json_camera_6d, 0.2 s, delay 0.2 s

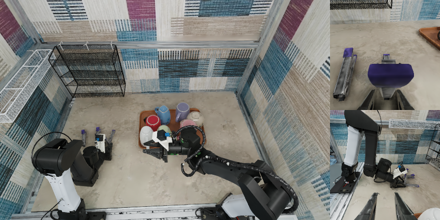R -77 154 721, -100 2 8, 4 -77 63, 28. L -316 190 977, 11 -44 89, 99 7 -9, 35. Camera 883, -2 -64 -77
{"right": {"position": [-0.077, 0.154, 0.721], "rotation": [-0.075, -0.633, -0.771, 0.041, -0.774, 0.631], "gripper": 0.028}, "left": {"position": [-0.316, 0.190, 0.977], "rotation": [0.027, -0.893, -0.449, 0.993, 0.075, -0.089], "gripper": 0.035}}

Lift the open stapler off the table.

{"right": {"position": [-0.077, 0.154, 0.721], "rotation": [-0.075, -0.633, -0.770, 0.042, -0.774, 0.632], "gripper": 0.028}, "left": {"position": [-0.314, 0.185, 0.983], "rotation": [0.033, -0.892, -0.451, 0.993, 0.079, -0.084], "gripper": 0.000}}
